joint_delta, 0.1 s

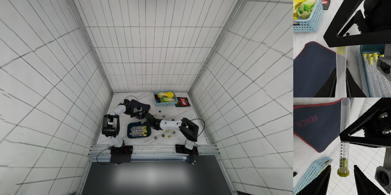R joints 67 106 61 19 33 -106, 324 91 148, 84 40 -36, 7 59 80, 53. L joints -5 99 66 -47 49 76, 318 152 114, 5 -75 -65, -100 -8 1, 18. Camera -126 69 923, 64 0 -76, -1 -100 0

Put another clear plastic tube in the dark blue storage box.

R519459471481519510501 L500502500506499498485
